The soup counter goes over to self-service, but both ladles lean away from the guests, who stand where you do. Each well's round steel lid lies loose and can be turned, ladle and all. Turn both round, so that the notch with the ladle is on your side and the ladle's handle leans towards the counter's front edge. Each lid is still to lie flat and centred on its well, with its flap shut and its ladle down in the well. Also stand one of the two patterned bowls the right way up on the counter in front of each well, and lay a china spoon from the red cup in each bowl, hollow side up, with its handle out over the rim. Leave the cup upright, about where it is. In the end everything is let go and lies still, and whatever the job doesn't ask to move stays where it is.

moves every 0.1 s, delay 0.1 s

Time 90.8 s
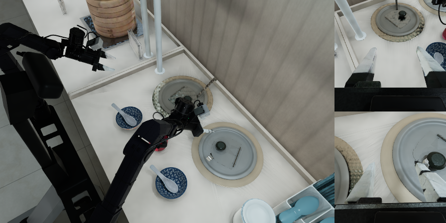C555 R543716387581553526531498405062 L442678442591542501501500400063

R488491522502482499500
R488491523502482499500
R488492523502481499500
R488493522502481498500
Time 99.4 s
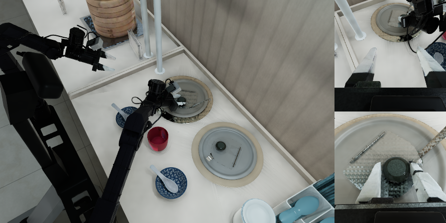C555 R518724428580545540544502410044 L442678442591542501501500400063

R499504499498500500520
R502498500502501500514
R506498499
R506498498
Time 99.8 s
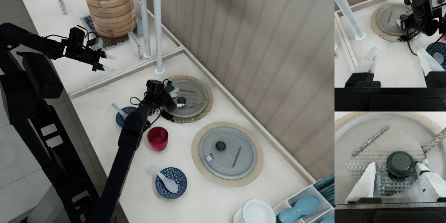C555 R516726428579547540546499411062 L442678442591542501501500400063

R506498498
R505498498
R504498499500493500500
R503498499500486500500
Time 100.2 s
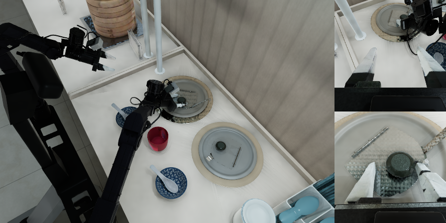C555 R516726429578546542547500412062 L442678442591542501501500400063

R503497497500483500500
R502497496499483500500
R503497496499484501500
R503497496499484501500
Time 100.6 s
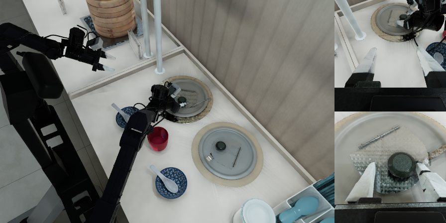C555 R516726429565547560568500427062 L442678442591542501501500400063

R503496496499483500500
R503496496499484500500
R503496497499484500500
R503496497499484500500
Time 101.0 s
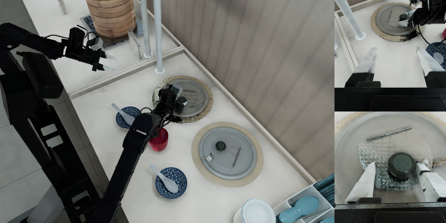C555 R515726429547548574585499447062 L442678442591542501501500400063

R504496497499484500500
R503495498499484500500
R504495498499484500500
R504496499500484499500
